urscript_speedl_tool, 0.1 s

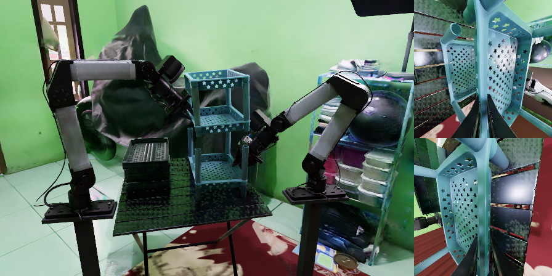R 115 440 1007, -65 75 11, 76 64 12, 22. L -52 241 989, 62 72 33, 72 -68 12, 12. Camera 504, 0 31 95, 100 0 0

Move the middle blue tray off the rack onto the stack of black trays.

speedl(in_tool([0.003, 0.001, -0.003, 0.00, 0.00, 0.00]), a=5) # right
rq_move(89) # right
speedl(in_tool([0.094, -0.078, -0.074, 0.06, 0.03, 0.01]), a=5) # left
rq_move(255) # left
